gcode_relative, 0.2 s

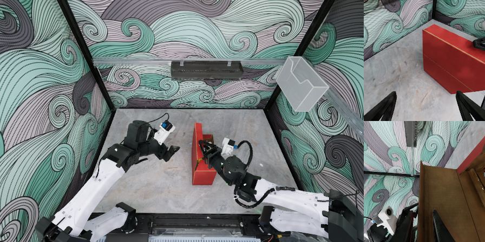R 258 -14 280, 83 56 -7, 0 -13 -99, 29. L 269 124 282, 56 -60 -57, -73 -68 0, 90. Camera -122 68 884, 65 1 -76, 1 -100 0

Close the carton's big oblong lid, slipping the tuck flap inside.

T1 G91 G1 X0.3 Y0.5 Z2.2 A-4.5 B-0.2 C-0.1 S30.4
T2 G91 G1 X0.0 Y0.0 Z0.0 A0.0 B0.0 C0.0 S90.0
